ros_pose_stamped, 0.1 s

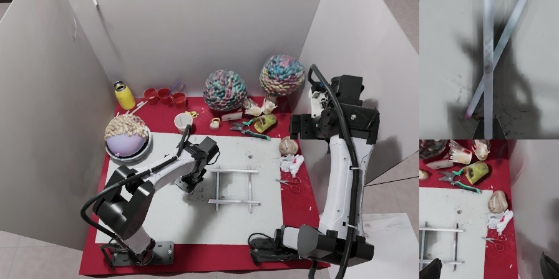R 281 -279 307, 48 -1 -88, -2 -100 0, 92. L 222 78 38, 4 14 -99, 82 -58 -5, 7. Camera -96 5 931, 49 -1 -87, -3 -100 -1
right_pose: {position: {x: 0.2811, y: -0.2787, z: 0.3066}, orientation: {x: 0.969, y: -0.011, z: 0.248, w: 0.005}}
right_gripper: {position: 0.0916}
left_pose: {position: {x: 0.2216, y: 0.0780, z: 0.0385}, orientation: {x: -0.886, y: -0.458, z: -0.048, w: 0.054}}
left_gripper: {position: 0.0070}

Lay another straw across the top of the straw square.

right_pose: {position: {x: 0.2812, y: -0.2785, z: 0.3068}, orientation: {x: 0.969, y: -0.010, z: 0.248, w: 0.004}}
right_gripper: {position: 0.0918}
left_pose: {position: {x: 0.2132, y: 0.0353, z: 0.0848}, orientation: {x: -0.931, y: -0.359, z: -0.068, w: 0.025}}
left_gripper: {position: 0.0019}
